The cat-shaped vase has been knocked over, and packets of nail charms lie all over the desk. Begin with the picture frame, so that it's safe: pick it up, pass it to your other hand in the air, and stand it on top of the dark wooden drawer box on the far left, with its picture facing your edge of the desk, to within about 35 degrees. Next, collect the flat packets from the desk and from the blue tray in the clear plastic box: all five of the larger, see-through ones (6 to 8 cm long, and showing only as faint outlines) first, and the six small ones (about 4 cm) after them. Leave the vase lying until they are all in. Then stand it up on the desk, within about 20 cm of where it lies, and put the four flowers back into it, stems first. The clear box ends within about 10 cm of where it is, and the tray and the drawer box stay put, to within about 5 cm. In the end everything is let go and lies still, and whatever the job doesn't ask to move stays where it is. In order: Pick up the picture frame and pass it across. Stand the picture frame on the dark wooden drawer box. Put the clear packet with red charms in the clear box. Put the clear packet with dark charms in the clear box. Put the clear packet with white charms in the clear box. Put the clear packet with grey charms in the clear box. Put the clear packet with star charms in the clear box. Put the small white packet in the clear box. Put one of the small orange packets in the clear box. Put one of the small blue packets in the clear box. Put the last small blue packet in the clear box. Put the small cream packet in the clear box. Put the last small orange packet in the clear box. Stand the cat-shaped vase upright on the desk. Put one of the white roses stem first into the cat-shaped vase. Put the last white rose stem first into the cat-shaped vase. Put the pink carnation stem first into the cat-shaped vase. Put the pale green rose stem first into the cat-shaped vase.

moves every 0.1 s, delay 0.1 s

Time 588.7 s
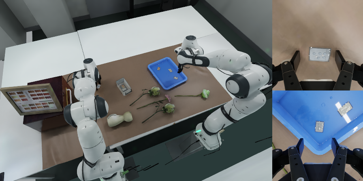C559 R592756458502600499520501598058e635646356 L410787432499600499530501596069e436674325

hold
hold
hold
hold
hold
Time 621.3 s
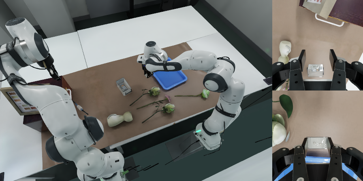C559 R517759443498600497446501584042e609660374 L384673378500600499445501584049e440649286

R415509483503501497490
R415510483503501497490
R415510483502501497490
R415510485502501498490
R427510492503502498490
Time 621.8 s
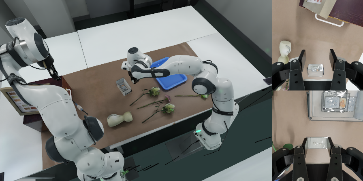C559 R489760428500600497442502582042e594670375 L384673378500600499445501584049e440649286

R439511498503503499490
R461511508503504499490
R477509515503505499490
R489506519503505499490
R495504518504506499490
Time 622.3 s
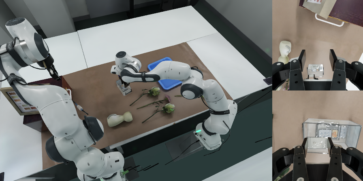C559 R472762421500600497440503580042e582683376 L384673378500600499445501584049e440649286

R496503516504505498490
R497504515504505498490
R495504513503504499490
R492501509502503501490
R492497506
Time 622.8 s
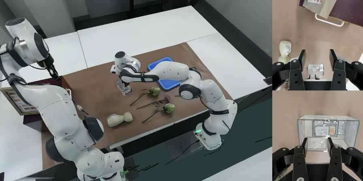C559 R473764424503600499443502582042e581687377 L384673378500600499445501584049e440649286

R495493503
R498492502
R500494500
R502497499
R503500499
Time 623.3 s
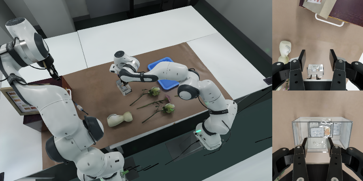C559 R470763426501600500445500583042e579689377 L384673378500600499445501584049e440649286

R503501499
R503501499
R503501499
R503501499
R503501499
R503500499
R502499499
R501498499
R501498499
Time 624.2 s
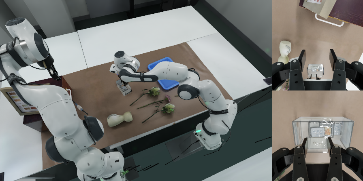C559 R471763426501600500445501583042e580689377 L384673378500600499445501584049e440649286

R501498500
R501498500
hold
hold
hold
hold
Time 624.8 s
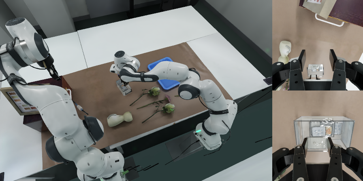C559 R471763425501600500445501583042e580688377 L384673378500600499445501584049e440649286

hold
hold
hold
hold
R500512500
R500525500
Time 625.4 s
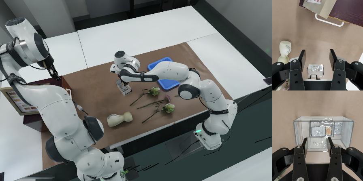C559 R471763425501600500445501583042e580688377 L384673378500600499445501584049e440649286

R500535500
R500540500
R500529501
R498519502
R497509503500501500514
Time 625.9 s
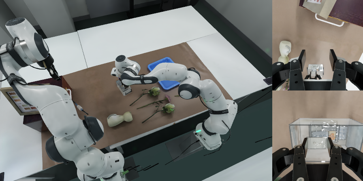C559 R472772425501600499444501583042e580688378 L384673378500600499445501584049e440649286

R496504504500501500510
R496503504501501500510
R496503504
R496503504
R496503503
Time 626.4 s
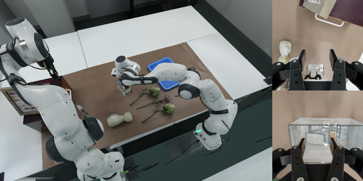C559 R472774425501600500444501583052e580689378 L384673378500600499445501584049e440649286

R495503502
R495502502
R496501501
R497500500
R498499498
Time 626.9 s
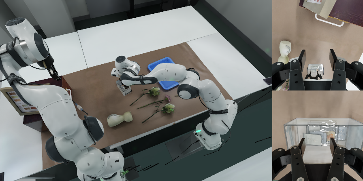C559 R471775426501600500444501583052e580690378 L384673378500600499445501584049e440649286

R499485498
R501471499
R515460508499503499500
R529453517499507499500
R551464530499513499500
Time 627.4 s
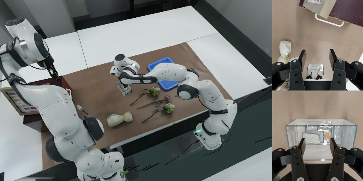C559 R470769427500600501446499584052e580689378 L384673378500600499445501584049e440649286

R569477539498518499500
R584491542497521499509
R589500540496522499509
R590504536495523500513
R589505532495523501505
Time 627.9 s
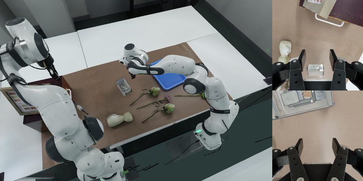C559 R490762448502600504466497594061e590680382 L384673378500600499445501584049e440649286

R587505530496523502507
R585505529496523502500
R584505529496523502500
R583506529496523503500
R581507530497524503500
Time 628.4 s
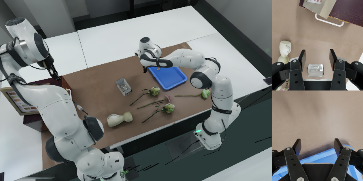C559 R518766468504600503493497600068e601673386 L384673378500600499445501584049e440649286

R580508531497524504500
R577511530497524504500
R575512529497523504500
R557526517497518504500
R538539506497513504500
